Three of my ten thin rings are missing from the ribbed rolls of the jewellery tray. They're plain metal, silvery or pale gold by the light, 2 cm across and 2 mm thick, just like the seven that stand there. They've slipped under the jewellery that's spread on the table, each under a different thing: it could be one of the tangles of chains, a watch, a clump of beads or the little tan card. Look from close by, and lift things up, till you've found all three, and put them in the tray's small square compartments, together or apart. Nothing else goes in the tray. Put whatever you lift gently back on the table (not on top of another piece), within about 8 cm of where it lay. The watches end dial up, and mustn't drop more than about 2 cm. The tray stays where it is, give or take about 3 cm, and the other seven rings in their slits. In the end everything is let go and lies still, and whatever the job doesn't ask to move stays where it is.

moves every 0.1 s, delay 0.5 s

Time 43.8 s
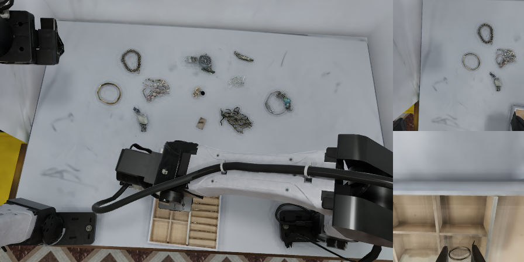C571 R494669271497600501511500599019 L436603320500590544600500500092

R502503501
R501501502
hold
hold
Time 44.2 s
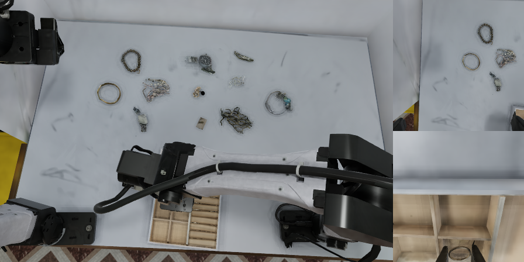C571 R496672271500600500511500599020 L436603320500590544600500500092

hold
R499496500
R498492500
R497484500
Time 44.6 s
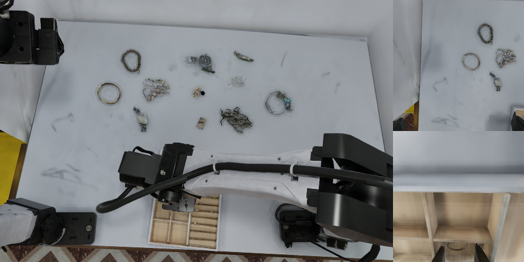C571 R497673271502600500511500599024 L436603320500590544600500500092

R494477501
R490467502501502504500 L507511503498503501494
R488461502501505505500 L515523506496507502494
R498459505502508507500 L521534509493510502487
R504458509503511509500 L523538509492511503490
R512457511503512509500 L524538509492512503495
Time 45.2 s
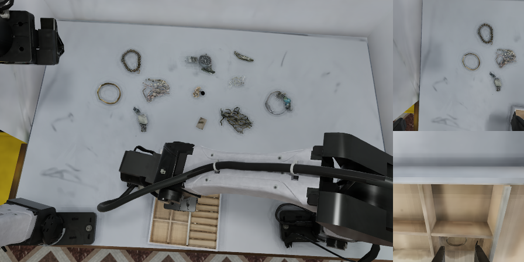C571 R498672271504600499511500599024 L436603320500590544600500500092

R512468508502510506500 L518527505494510502500
R522479509502510504500 L518526505495510502489
R532486512501510503500 L520529507495511502489
R540485515502512504500 L524536508493513503495
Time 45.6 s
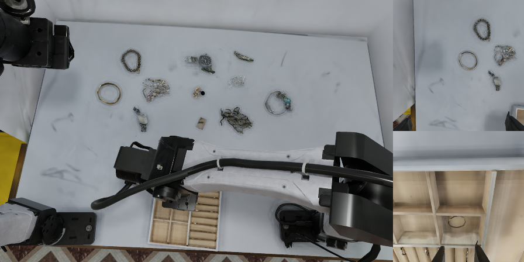C571 R498665271505600499514500599024 L440610322501591540600502494079

R528484511502509505500 L519530505493510502500
R528485511502508505506 L519529504493510502490
R532487512502509504506 L521529506494511502490
R538486515502511504500 L524536508493513502495
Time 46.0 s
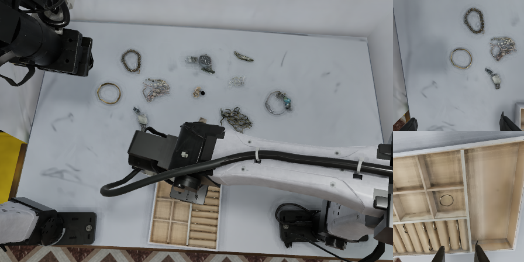C571 R504658275500600500523500597024 L446619324502594535599503485069

R527486511502507504500 L518531504493510502500
R528487510502507504500 L518530503493510502489
R534489511502507503500 L521530505494511502489
R540488513502509503500 L525536507493513502495
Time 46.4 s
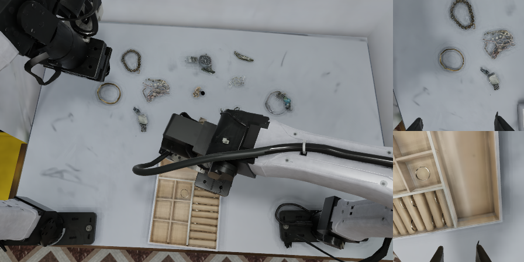C571 R515656279498600501534499594028 L452629327503596528597505475059

R529489509502505504500 L519530504494511502500
R528490509502505503506 L519529504494511501489
R533491509501505503506 L521529506494512501489
R538489511501507504500 L525535508493513502495
